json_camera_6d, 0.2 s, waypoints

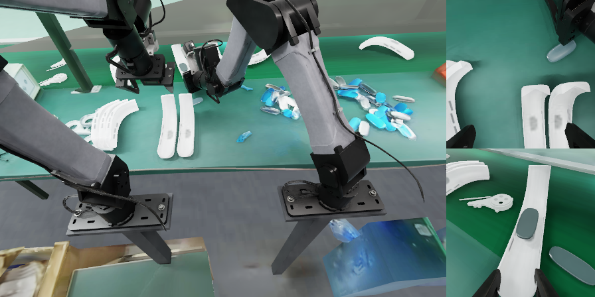R -117 -257 775, -50 -34 80, 83 -46 32, 37. L -185 -161 575, 3 31 95, 100 -1 -3, 91. Camera 458, -3 -64 -77
{"right": {"position": [-0.117, -0.257, 0.775], "rotation": [-0.258, -0.820, -0.510, 0.826, -0.461, 0.324], "gripper": 0.037}, "left": {"position": [-0.185, -0.161, 0.575], "rotation": [0.005, -0.950, 0.311, 0.999, -0.006, -0.033], "gripper": 0.091}}

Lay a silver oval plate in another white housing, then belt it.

{"right": {"position": [-0.133, -0.266, 0.778], "rotation": [-0.228, -0.818, -0.529, 0.822, -0.452, 0.346], "gripper": 0.000}, "left": {"position": [-0.185, -0.161, 0.575], "rotation": [0.005, -0.950, 0.311, 0.999, -0.006, -0.033], "gripper": 0.092}}
